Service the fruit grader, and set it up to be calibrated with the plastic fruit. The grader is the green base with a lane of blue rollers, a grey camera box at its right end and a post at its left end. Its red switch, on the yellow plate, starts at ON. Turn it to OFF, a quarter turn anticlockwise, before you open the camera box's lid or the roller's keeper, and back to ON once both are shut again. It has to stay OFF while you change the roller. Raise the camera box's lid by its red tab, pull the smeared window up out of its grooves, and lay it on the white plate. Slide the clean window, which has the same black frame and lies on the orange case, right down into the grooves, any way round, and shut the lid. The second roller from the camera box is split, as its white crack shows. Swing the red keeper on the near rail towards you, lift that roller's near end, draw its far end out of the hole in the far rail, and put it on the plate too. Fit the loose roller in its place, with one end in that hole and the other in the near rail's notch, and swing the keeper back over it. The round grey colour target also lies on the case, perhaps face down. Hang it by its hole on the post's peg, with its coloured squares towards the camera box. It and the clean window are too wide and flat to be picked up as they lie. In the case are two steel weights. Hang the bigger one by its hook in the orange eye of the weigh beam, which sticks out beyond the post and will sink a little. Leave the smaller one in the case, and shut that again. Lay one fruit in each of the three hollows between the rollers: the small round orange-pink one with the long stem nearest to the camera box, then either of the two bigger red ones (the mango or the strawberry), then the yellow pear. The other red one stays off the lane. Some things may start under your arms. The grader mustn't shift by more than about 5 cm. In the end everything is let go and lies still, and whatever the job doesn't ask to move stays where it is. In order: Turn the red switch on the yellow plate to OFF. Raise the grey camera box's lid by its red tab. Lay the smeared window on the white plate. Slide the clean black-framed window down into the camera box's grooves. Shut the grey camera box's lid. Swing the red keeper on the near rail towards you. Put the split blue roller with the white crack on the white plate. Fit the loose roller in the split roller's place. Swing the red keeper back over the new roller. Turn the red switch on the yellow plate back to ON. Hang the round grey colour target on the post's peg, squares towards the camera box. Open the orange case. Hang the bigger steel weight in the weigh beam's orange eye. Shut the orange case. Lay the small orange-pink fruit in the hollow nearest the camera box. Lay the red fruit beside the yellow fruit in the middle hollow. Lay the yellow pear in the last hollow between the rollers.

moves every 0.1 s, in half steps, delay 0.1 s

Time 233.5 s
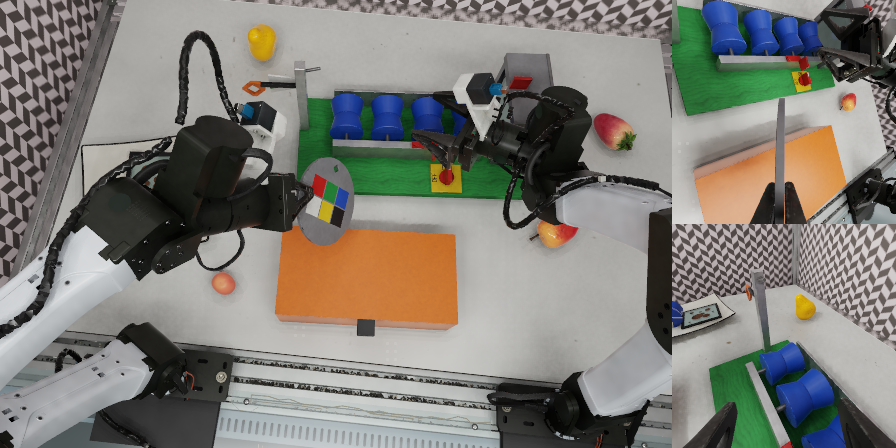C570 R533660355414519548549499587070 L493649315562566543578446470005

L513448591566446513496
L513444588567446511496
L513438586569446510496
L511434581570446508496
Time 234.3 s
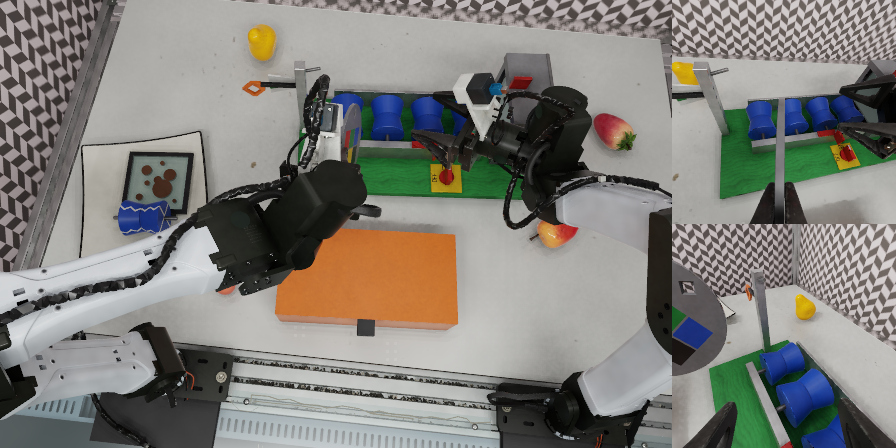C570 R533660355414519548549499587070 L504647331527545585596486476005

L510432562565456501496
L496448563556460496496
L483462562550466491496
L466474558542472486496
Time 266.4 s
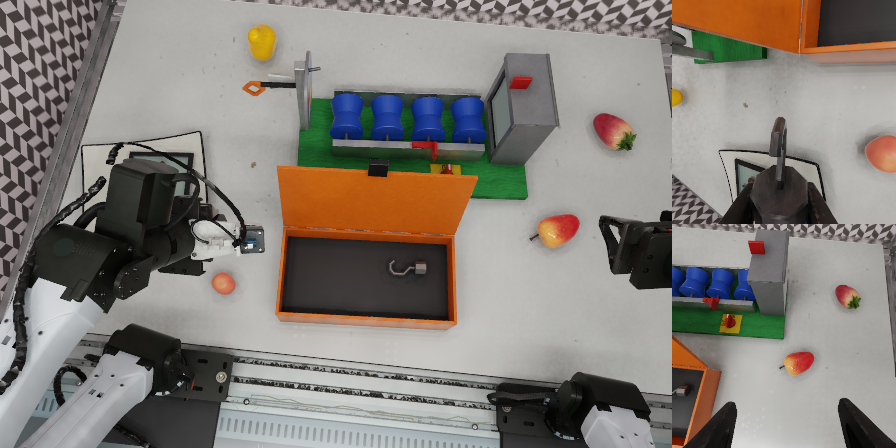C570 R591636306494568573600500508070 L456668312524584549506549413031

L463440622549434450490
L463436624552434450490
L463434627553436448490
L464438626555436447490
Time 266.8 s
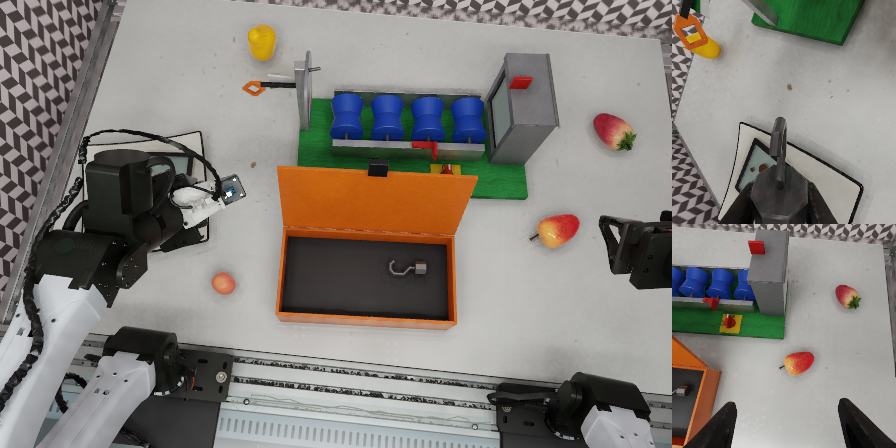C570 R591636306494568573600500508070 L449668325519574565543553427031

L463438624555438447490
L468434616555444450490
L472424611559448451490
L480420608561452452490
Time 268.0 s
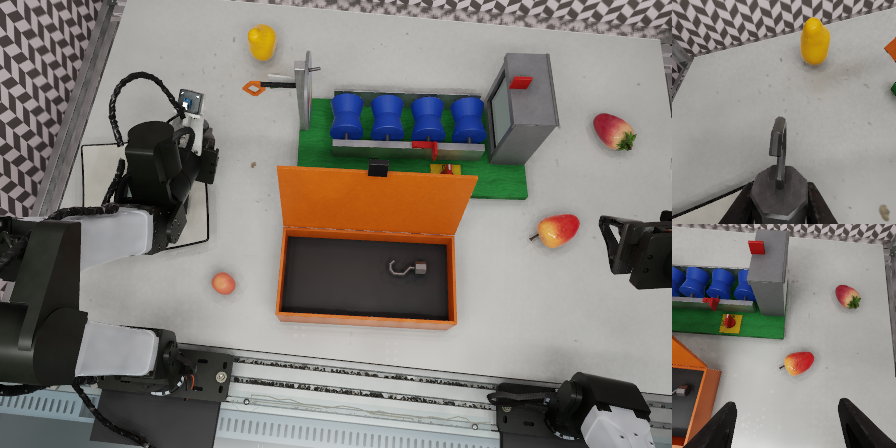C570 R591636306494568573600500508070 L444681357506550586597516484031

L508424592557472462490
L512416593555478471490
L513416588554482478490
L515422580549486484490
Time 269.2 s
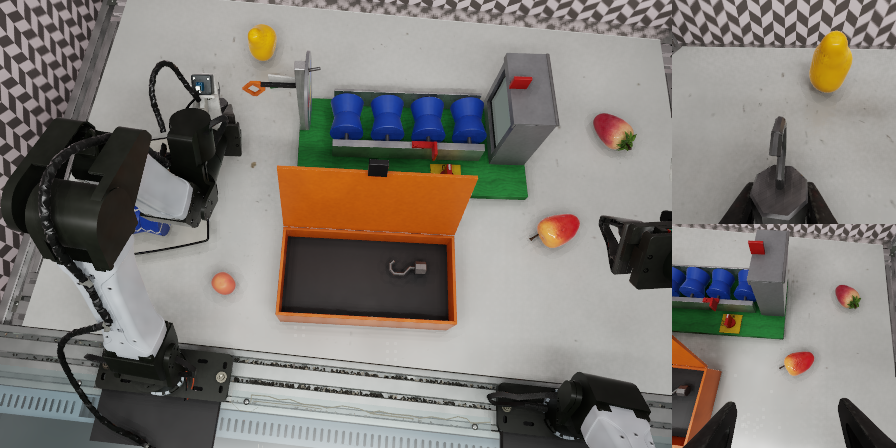C570 R591636306494568573600500508070 L448689374502541591600501497031

L500426521531496495490
L500438516525498495490
L501450511521498497490
L502460507515500498490
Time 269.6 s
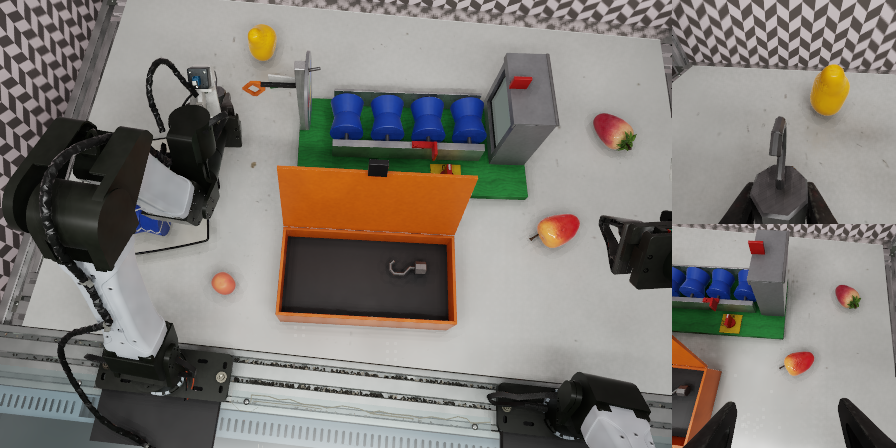C570 R591636306494568573600500508070 L448684376500533594600500500031

L503468505511500499490
L500480503506500500490
L502492501
hold
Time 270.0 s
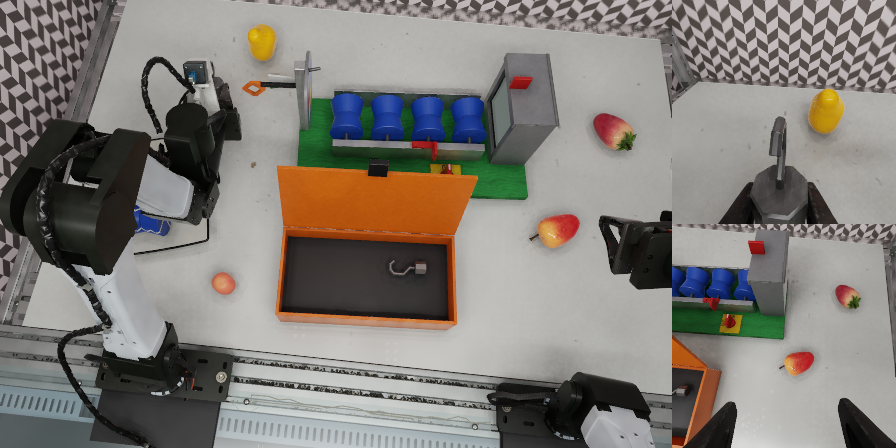C570 R591636306494568573600500508070 L448679377500526596600499500031

L500506500
L500506500
L500506500
L501508498
L500508497
L500508497
L500508497
L500508497
L500506497
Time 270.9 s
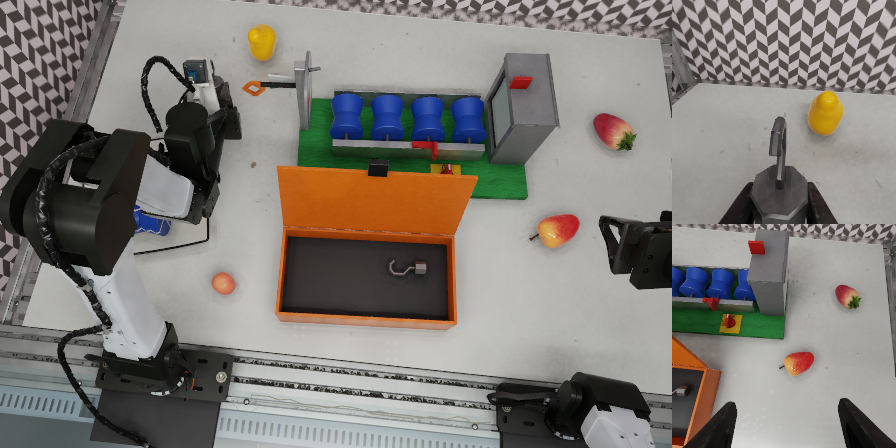C570 R591636306494568573600500508070 L448679377500526596600499500031

L500504500
hold
hold
hold
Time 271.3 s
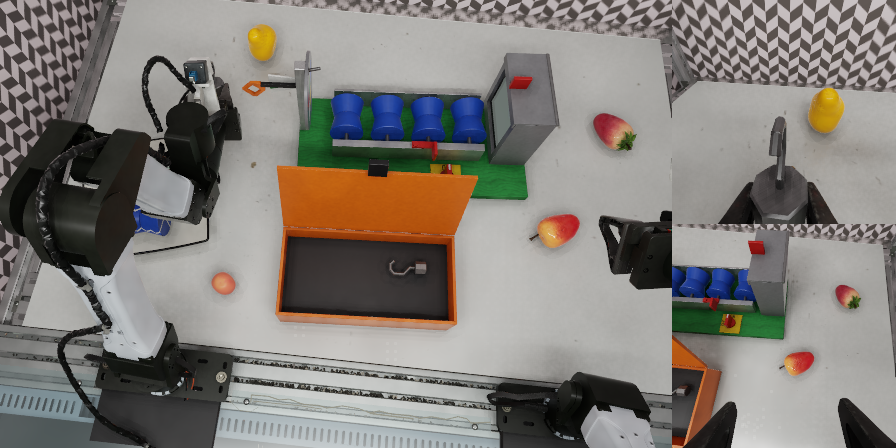C570 R591636306494568573600500508070 L448679377500527596600499500031

hold
L510504501503502500490
L518510500506504500490
L527518500506506500490
L530528499503506500490
L532530496502506501490
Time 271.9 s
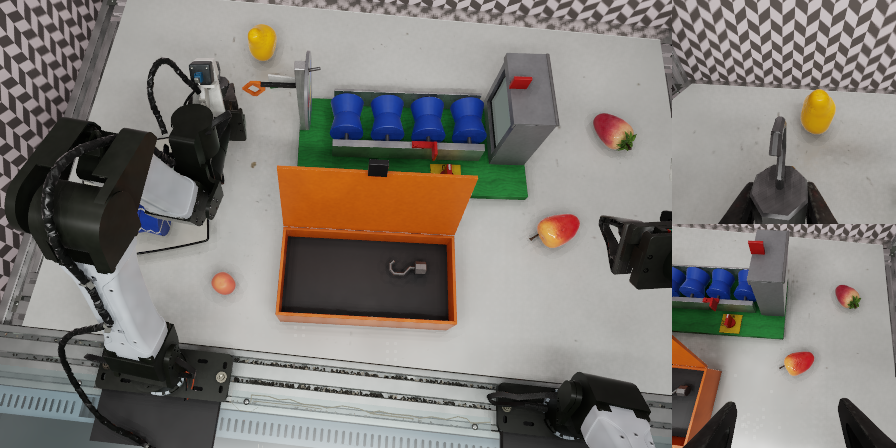C570 R591636306494568573600500508070 L451680377503526597600499498031

L534522495502508501490
L535512496503508500490
L534508495503508500490
L534510495502508501490
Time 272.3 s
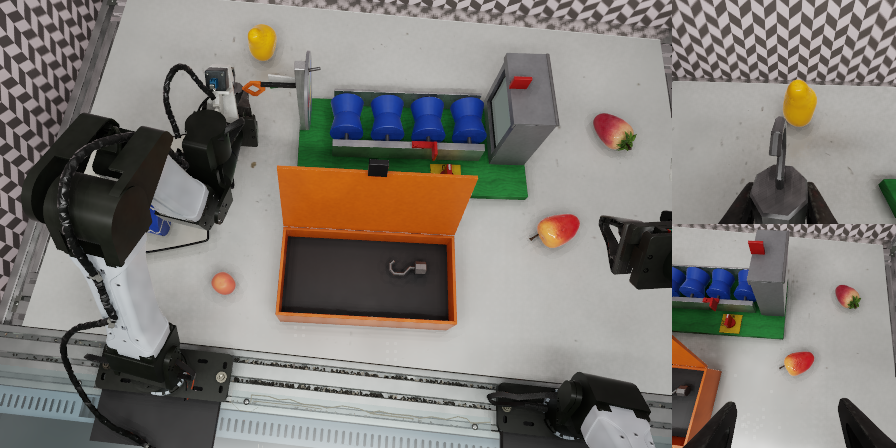C570 R591636306494568573600500508070 L457682377507526596600499493031

L535512493500508500490
L532512494500508500490
L529510494500508500490
L527508494500506500490
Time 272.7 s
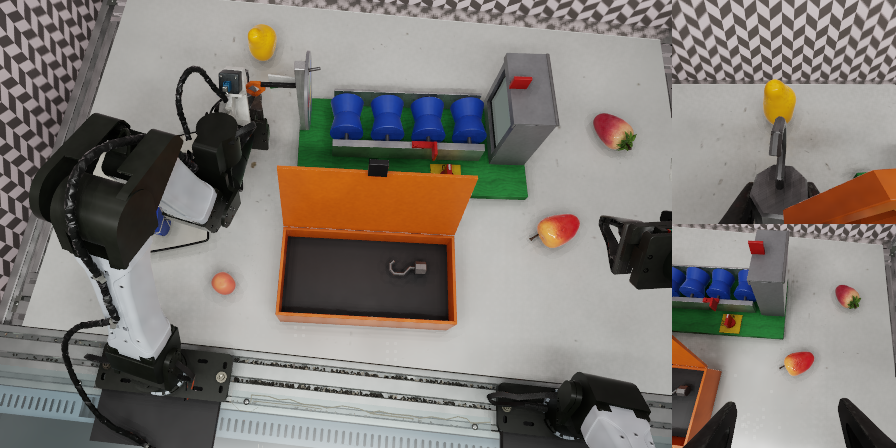C570 R591636306494568573600500508070 L463681376512526596599499488031

L525506493500506500490
L525502493500506500490
L522498493502506501490
L512498495
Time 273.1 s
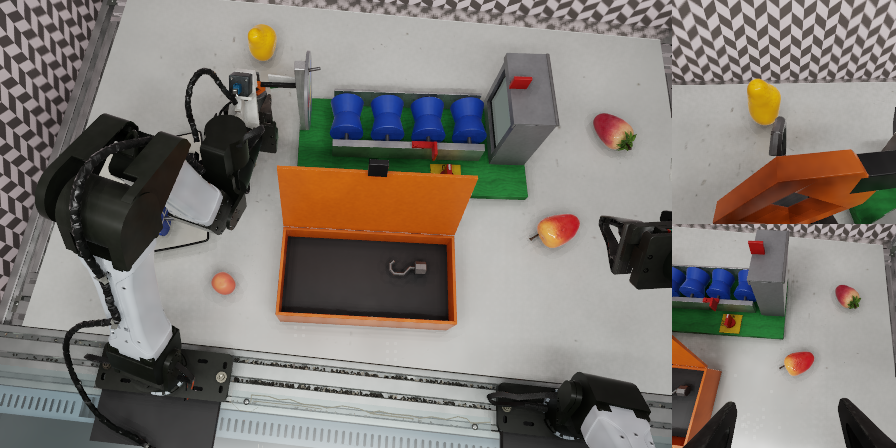C570 R591636306494568573600500508070 L467681374515526595599499484031

L505498497
hold
hold
hold
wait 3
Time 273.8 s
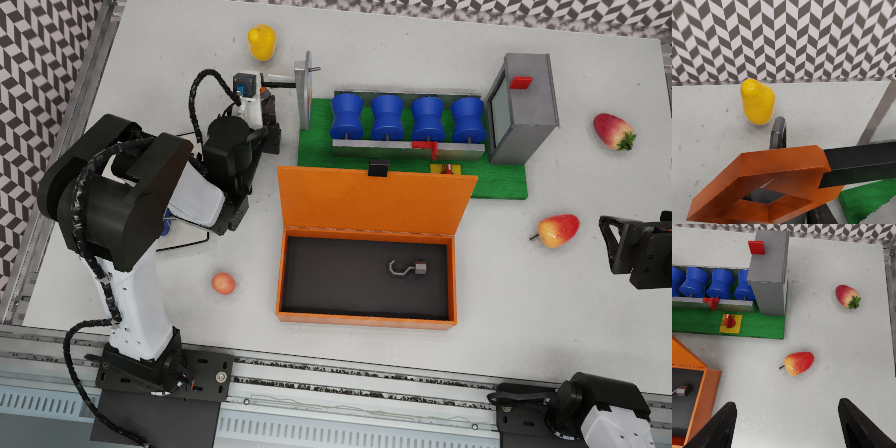C570 R591636306494568573600500508070 L469681374516526595599499483031

hold
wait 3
L498496496
L500492494
L498492487
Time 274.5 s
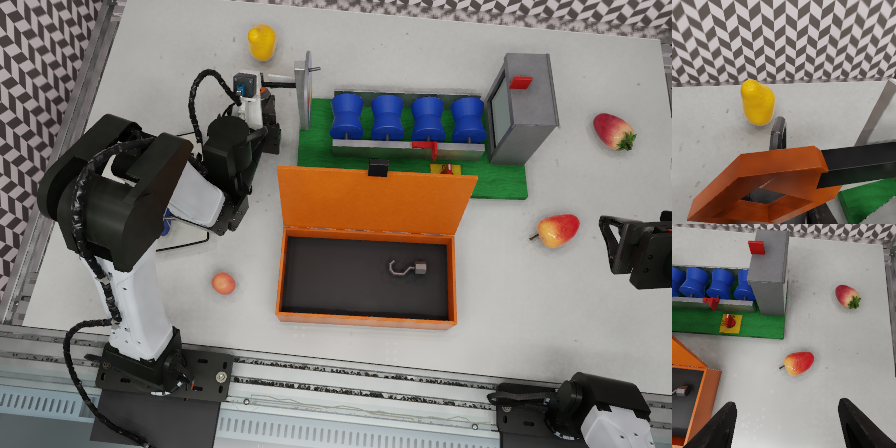C570 R591636306494568573600500508070 L468681374516526595599500483031

L496490486
L496496483
L495500482
L495502482
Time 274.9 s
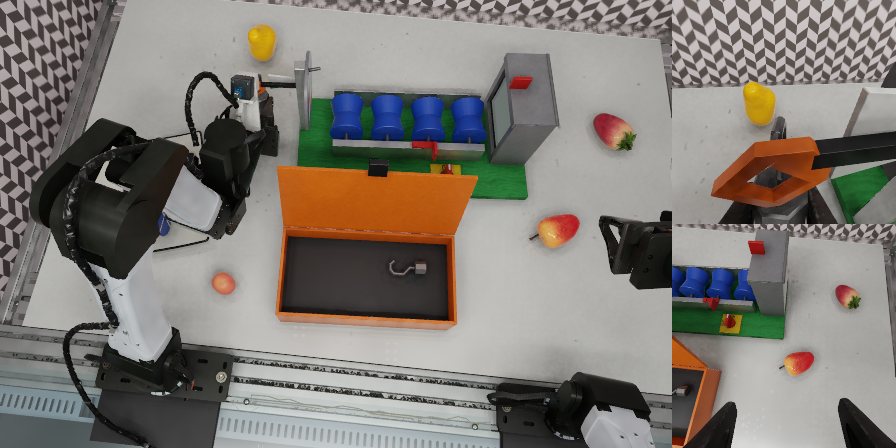C570 R591636306494568573600500508070 L468680372517525595599500483031

L495502482
L495500482
L495500482
L495498488
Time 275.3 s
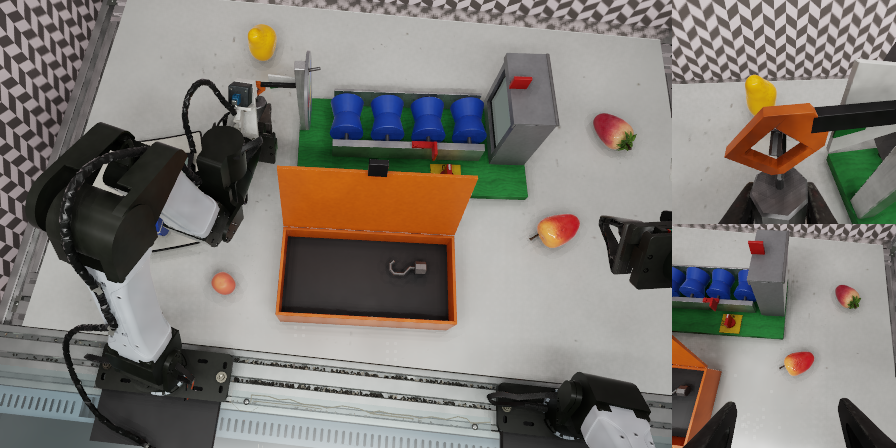C570 R591636306494568573600500508070 L467681369517526595599500483031

L497496495
L498496499
hold
L500502500501498498490
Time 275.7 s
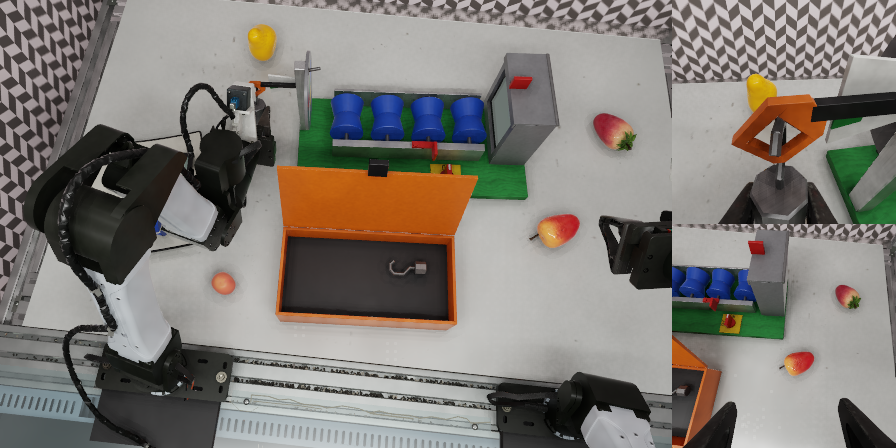C570 R591636306494568573600500508070 L467680368517526595599500483031

L502504501504498498490
L502512501
L504520501505500497490
L506524502
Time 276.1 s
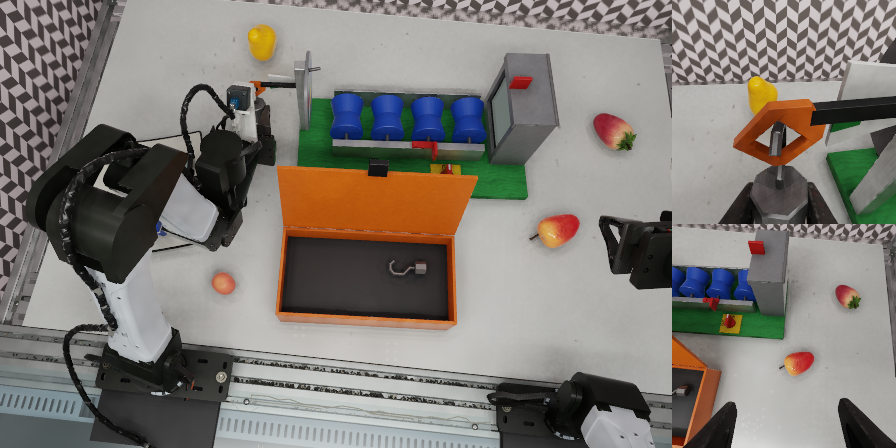C570 R591636306494568573600500508070 L467680368516524596599500483031

L504530501
L504538501
L504542501
L503538500
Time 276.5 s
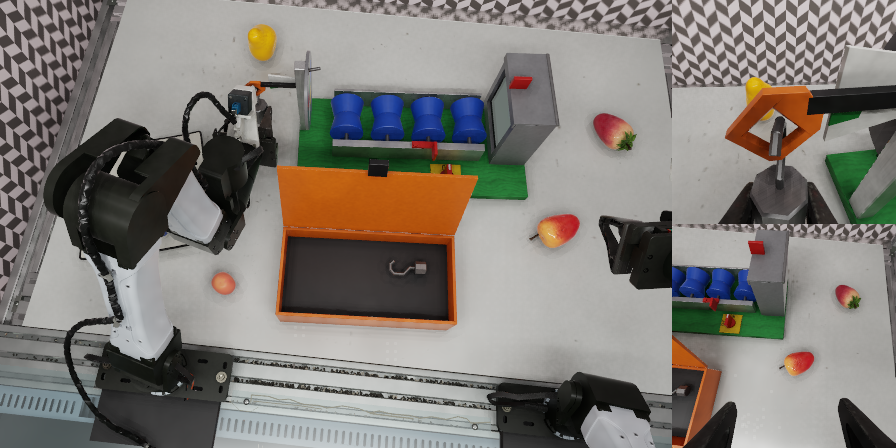C570 R591636306494568573600500508070 L468682369517521596599499483031

L503528500
L504522501
L506526500
L503528500493500502490
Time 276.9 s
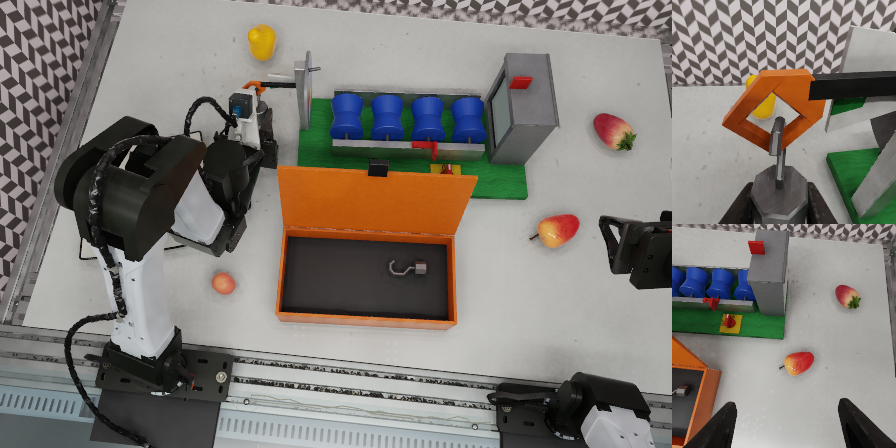C570 R591636306494568573600500508070 L468683369516519597599499484031

L503528500493500502490
L503526500493500502490
L504520501
L504512501
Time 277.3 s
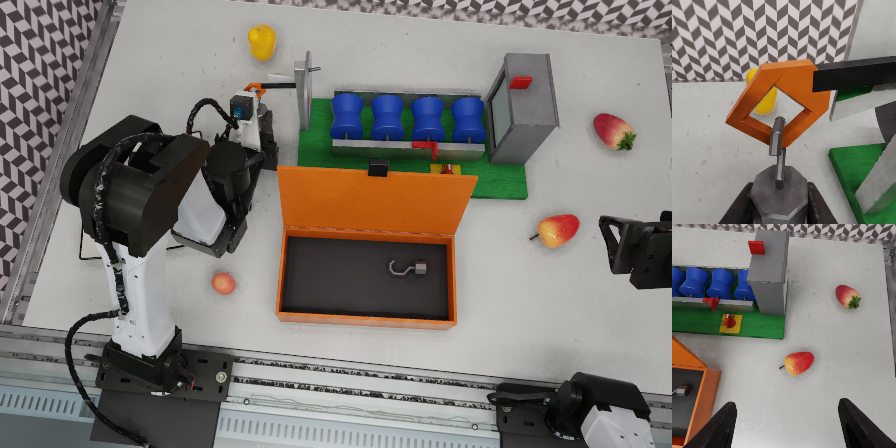C570 R591636306494568573600500508070 L467685369515521597599499484031

L503508500
L503508497
L503508497
L503508497
L503508497
L503508497
L501508498
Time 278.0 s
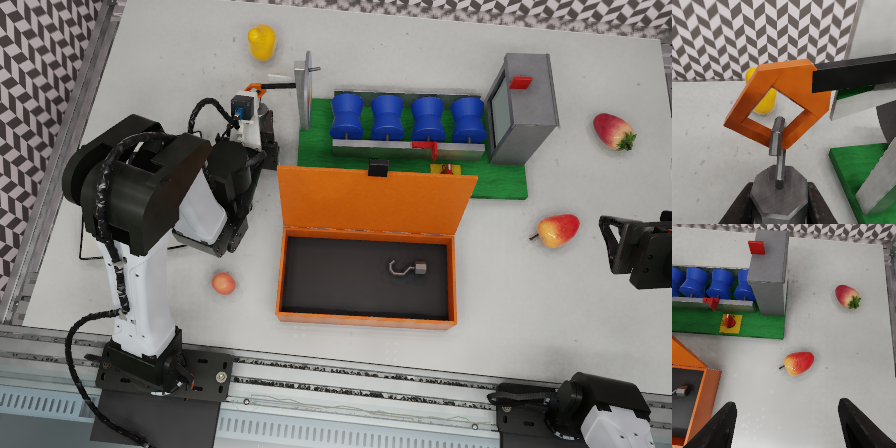C570 R591636306494568573600500508070 L468685369515521597599499484031

L501506498
L501506498
L500504500
hold
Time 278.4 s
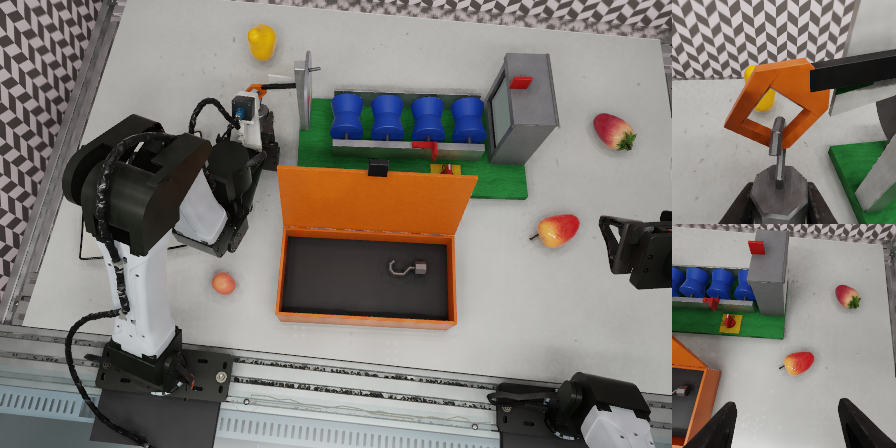C570 R591636306494568573600500508070 L468686369515522596599499484031

hold
L500502500500500500516
L500502500500500500516
L500502500500500500514
L497502500
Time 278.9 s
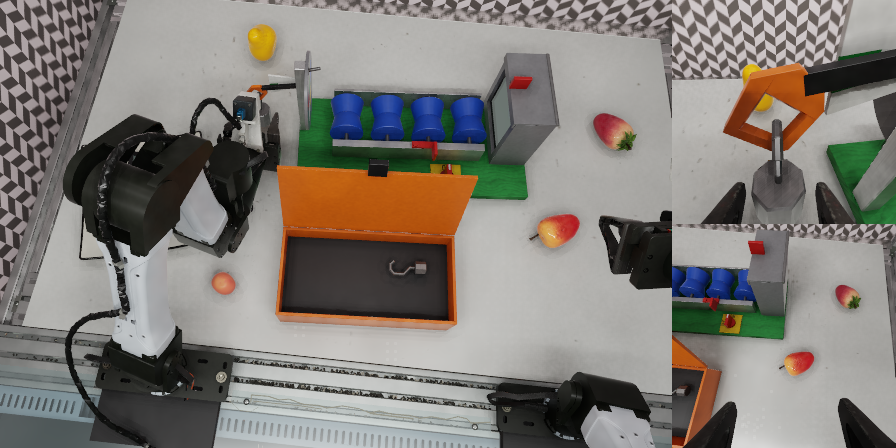C570 R591636306494568573600500508070 L468686369516522596599500484046

L494500500
L494500500
L494500500
L496500499
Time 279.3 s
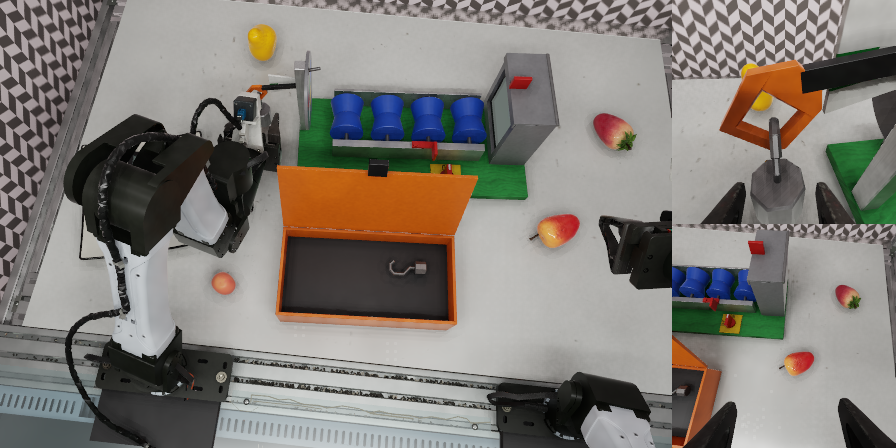C570 R591636306494568573600500508070 L468686369516522596599500484046

hold
hold
R482498503495514503474 L496504486494500500500
R462494504490528505474 L494508473489500501500
R424484511488526505486 L490512460482500503500
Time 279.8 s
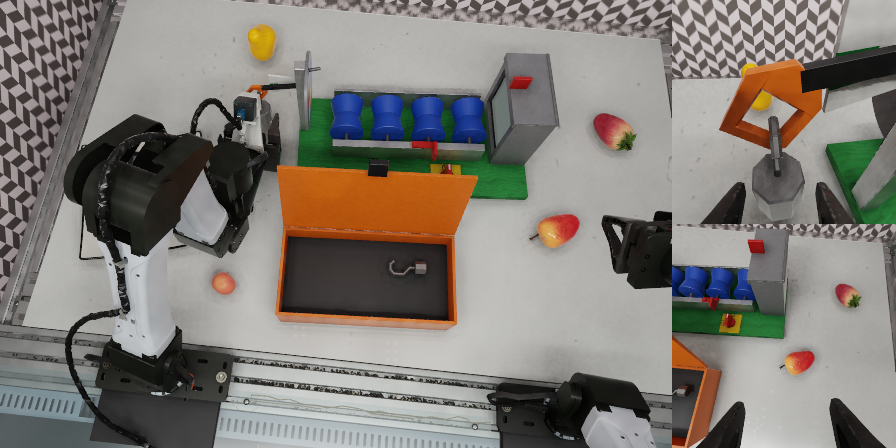C570 R588636306494569572600500508052 L468687368516523596599500484046

R412474516488530505500 L490510454480500504500
R410476517489532504500 L491504447475500505500
R413478517492534501500 L496510438469504508500
R416484514496534499500 L482496442467502508500
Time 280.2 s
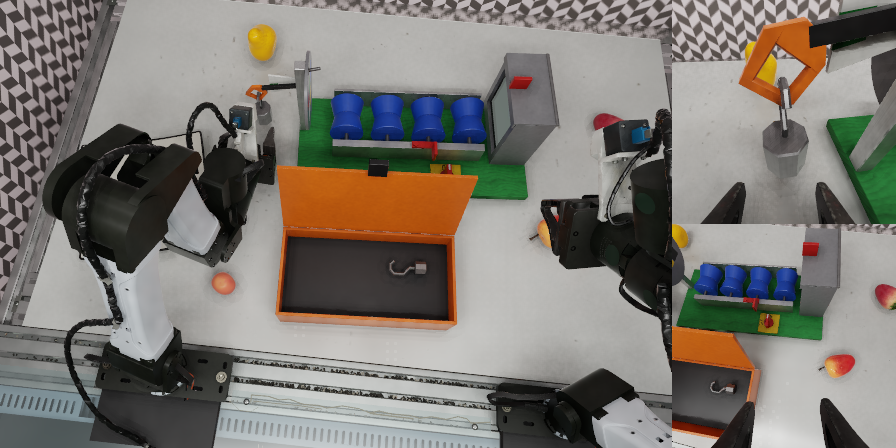C570 R566632309490574567599504511045 L466688361516532593599500483046

R415486516498532499500 L464484453465500507500
R419486514504530498500 L447468470466498505500
R419490517508528497500 L432464480466498505500
R419498514512524495500 L430462489466498505500
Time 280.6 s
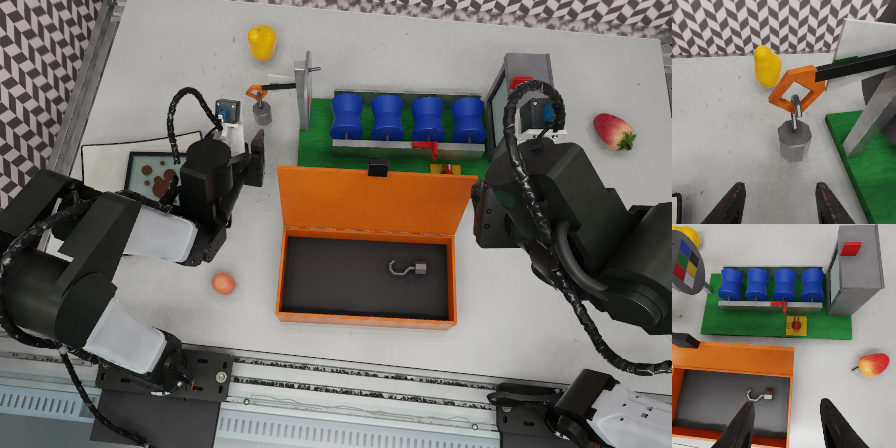C570 R546631312494576565600504505045 L462679357515540590599499484046

R417500513514522493500 L436458492466500505500
R414504513515518495500 L441458488466502505500
R410502515518516495500 L442456487466504505500
R426508521517512496500 L441452486468504506500
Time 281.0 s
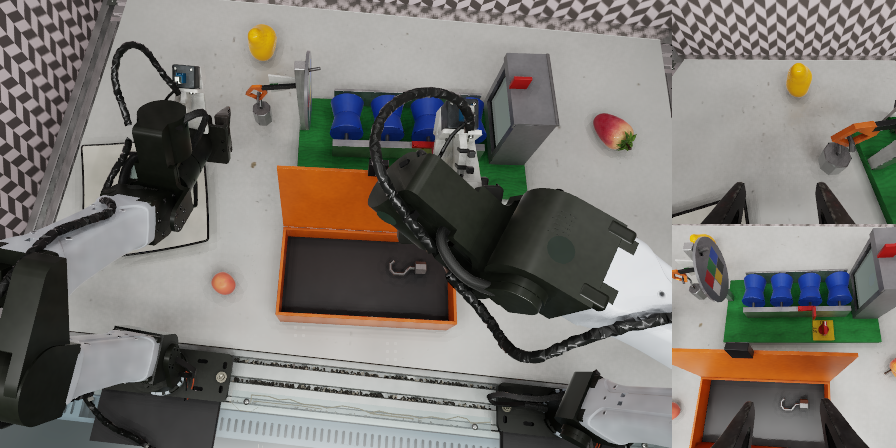C570 R527633313497573568600503501045 L450667359511548587599497488046

R438510528517512496500 L440446487471502506500
R464514538512512495500 L444438491478502504500
R477516544511512494500 L446432495483500504500
R494510534508510494500 L467456489487502502500
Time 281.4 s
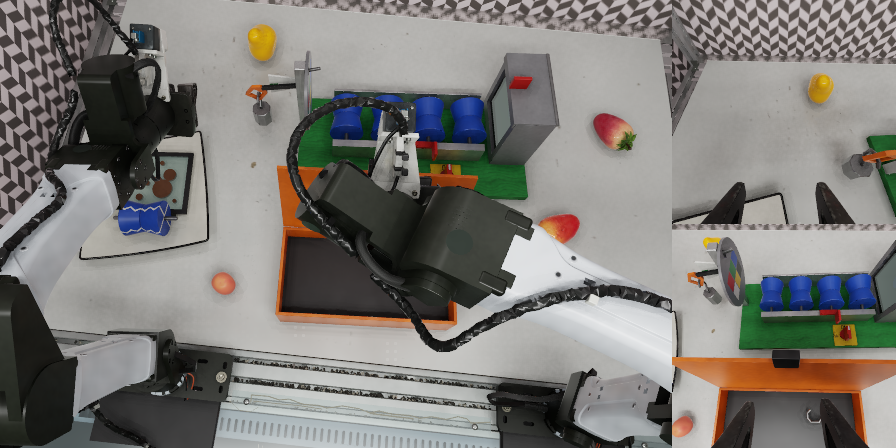C570 R515637316499571570600502499045 L439656362508556583600498491046

R506500524508508494500 L488480484490504502500
R514490515508508497500 L503502479490506502500
R515488510508506497500 L503502481493504502500
R515488510507506495500 L501494487
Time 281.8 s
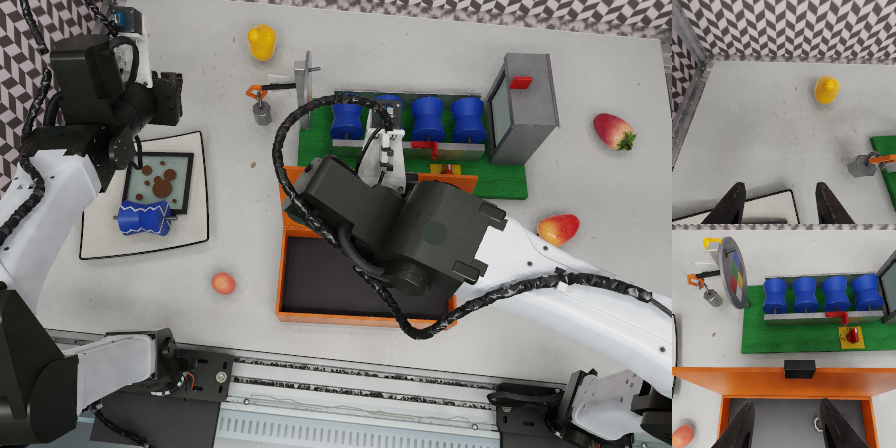C570 R513639319499571571600502498045 L436653362509559580600497491046

R518490510508506494500 L501490490
R516490509505506494500 L499488492
R513494503504504495500 L500486494
R510498501 L498486499
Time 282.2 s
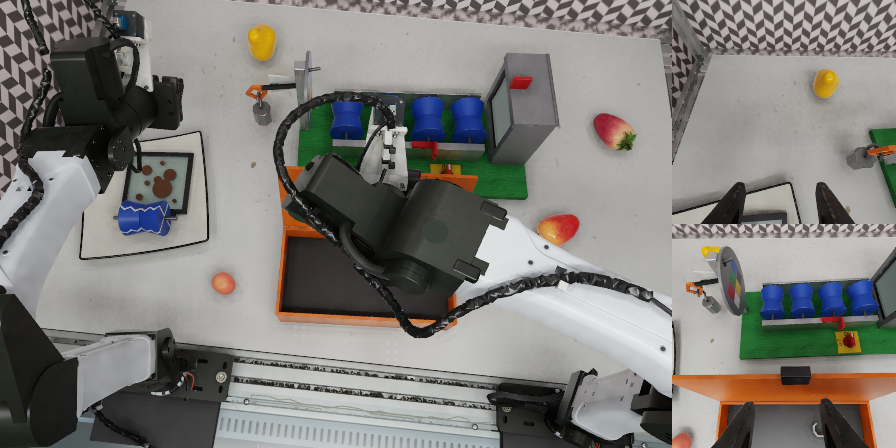C570 R514638320501569573600502496045 L436653360509560579600498490046

R507502498 L499492502
R505504497 L499496504
R504504495
R503504497
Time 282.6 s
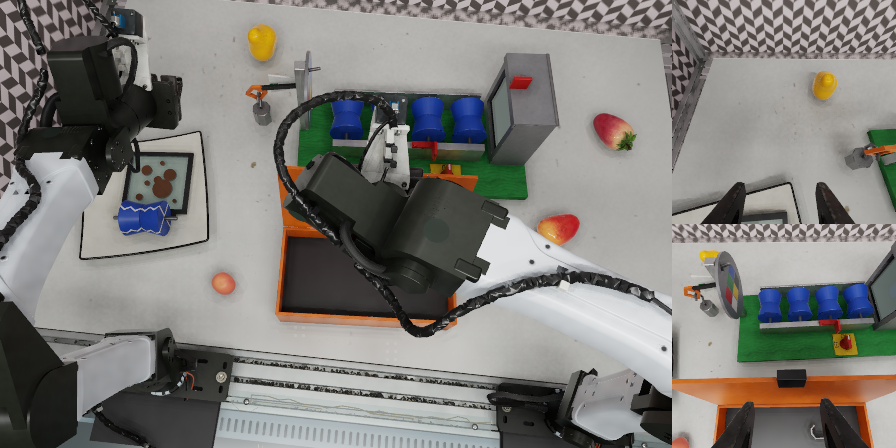C570 R515637320503568573600501496045 L436652360509560580599498490046

hold
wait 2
R499514510
R499528523497498500500
R498536530
